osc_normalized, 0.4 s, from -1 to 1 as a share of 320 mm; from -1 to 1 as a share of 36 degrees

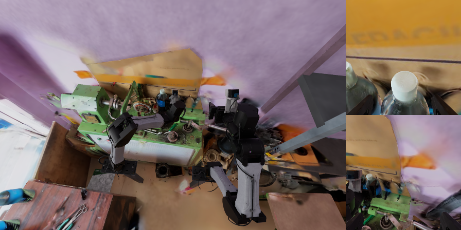R 230 -241 515, 92 16 -36, 18 -98 0, 93. L 426 -27 281, 97 6 -23, 6 -100 -2, 72. Camera -149 -46 1033, 51 2 -86, 8 -100 2

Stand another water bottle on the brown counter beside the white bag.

[0.000, 0.000, 0.000, 0.000, 0.000, 0.000, -0.97, 0.043, 0.000, -0.009, -0.006, -0.006, 0.002, -0.22]
